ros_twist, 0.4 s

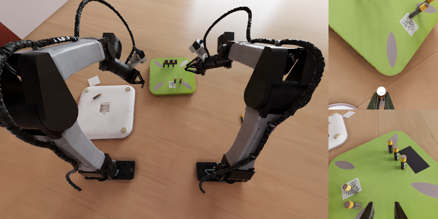R 486 -110 88, 22 82 -52, 92 -36 -18, 27. L 395 123 86, 10 -56 -82, -64 -67 37, 9. Camera 54 4 556, 38 1 -92, 2 -100 0

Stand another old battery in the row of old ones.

right_twist: {linear: {x: -0.200, y: -0.203, z: -0.012}, angular: {x: -0.65, y: 0.87, z: -0.75}}
right_gripper: {position: 0.028}
left_twist: {linear: {x: 0.051, y: -0.178, z: 0.014}, angular: {x: -0.87, y: -1.10, z: -0.90}}
left_gripper: {position: 0.000}
